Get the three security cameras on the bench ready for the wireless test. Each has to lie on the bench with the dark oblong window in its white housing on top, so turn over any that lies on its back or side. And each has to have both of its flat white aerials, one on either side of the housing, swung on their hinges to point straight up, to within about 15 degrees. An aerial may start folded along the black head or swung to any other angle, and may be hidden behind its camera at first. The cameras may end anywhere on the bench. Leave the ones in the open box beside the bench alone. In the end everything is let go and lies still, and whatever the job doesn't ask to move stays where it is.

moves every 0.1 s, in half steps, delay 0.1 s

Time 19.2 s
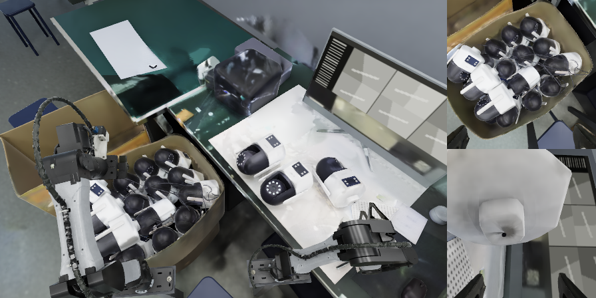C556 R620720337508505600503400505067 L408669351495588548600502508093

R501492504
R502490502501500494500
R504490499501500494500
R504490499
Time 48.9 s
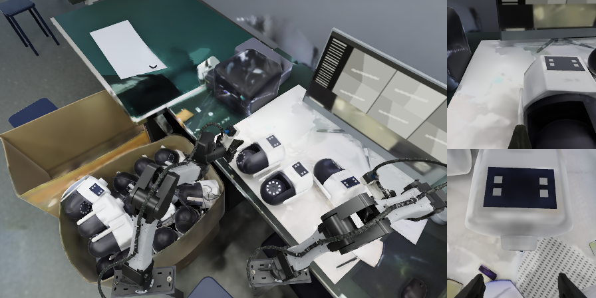C556 R613713339483586548591496541067 L513712404582522552554498416000

R494546522497504505500
R497544517497504505500
R497540517497504505500
R497538517497504505500
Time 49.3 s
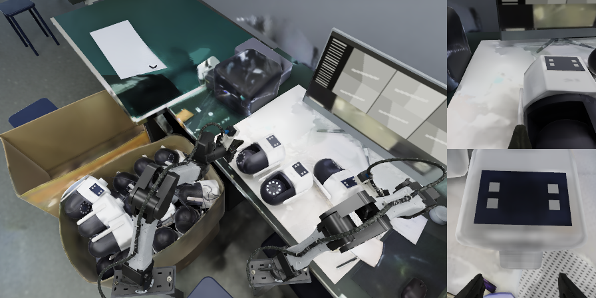C556 R612718342483586548591496540067 L513712404582522552554498416000

R495538515495504505500
R495538513495504505500
R495538513495502507500
R494538511495502507500
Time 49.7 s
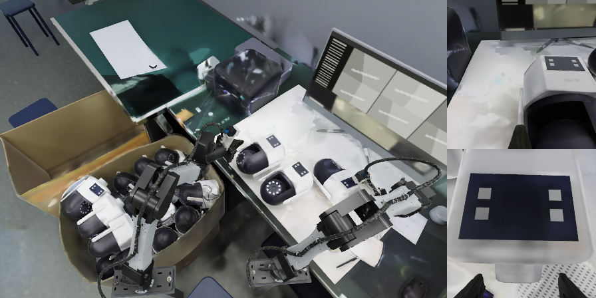C556 R612720344483586548592496540067 L513712404582522552554498416000

R495532507495502505500
R495526505497502505500
R495522503497502505500
R495520503497502505500
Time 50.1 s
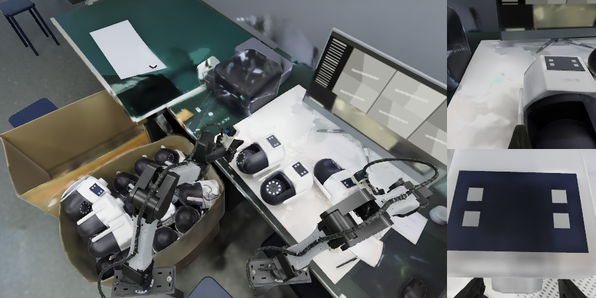C556 R612722345482586548592496540067 L513712404582522552554498416000

R495520503495502505500
R495518503495502505500
R495518503497502505500
R496514499
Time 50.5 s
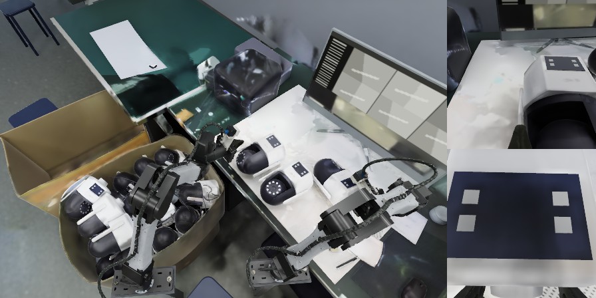C556 R611723345482586548592497540067 L513712404582522552554498416000

R500508498
hold
hold
hold
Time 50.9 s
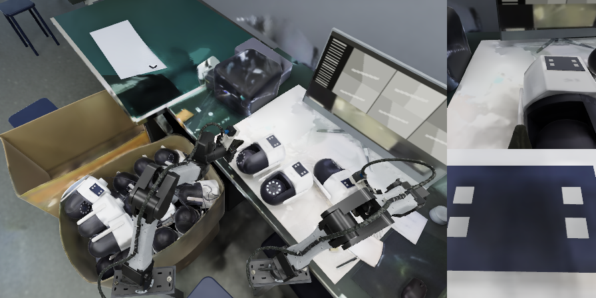C556 R611725345481586547592499539067 L513712404582522552554498416000

hold
R502498500498500500460
R502498500498500498460
R502498500498500498460
R502498500500500498460
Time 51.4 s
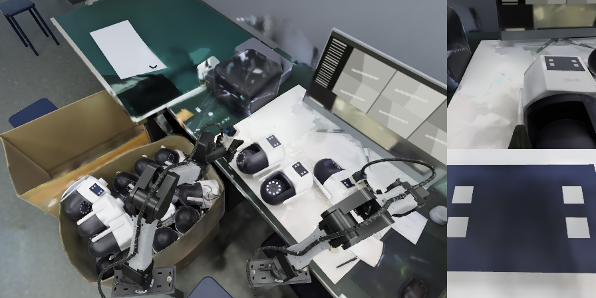C556 R611725345481586547592499539047 L513712404582522552554498416000

R502498500500500498460
R502498500500500498460
R510498510500506500490
R519496523500512500490
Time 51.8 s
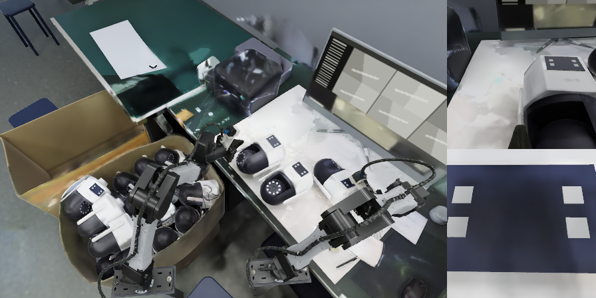C556 R611725345481586547592499539047 L513712404582522552554498416000

R535500540504522499490
R550504555508530500490
R567510562516536501490
R577514560523538502490
